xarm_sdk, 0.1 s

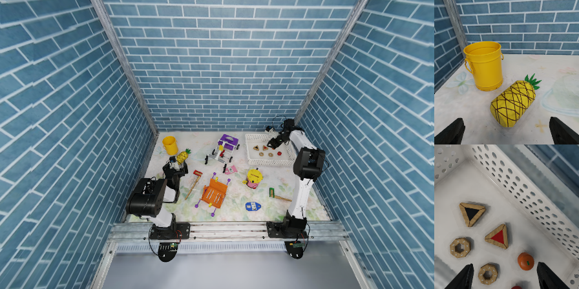R 541 -335 99, 44 25 -86, 65 -75 12, 70. L 360 320 104, 97 13 -20, 13 -99 -3, 92. Camera -138 74 864, 65 -1 -76, -1 -100 1
right.set_servo_cartesian([540.7, -334.7, 98.6, 171.8, -29.6, 45.3])
right.set_gripper_position(642)
left.set_servo_cartesian([360.0, 319.5, 103.9, -172.0, -78.2, -0.4])
left.set_gripper_position(850)

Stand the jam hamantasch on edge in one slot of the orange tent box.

right.set_servo_cartesian([536.6, -328.3, 80.0, 177.1, -26.5, 47.2])
right.set_gripper_position(641)
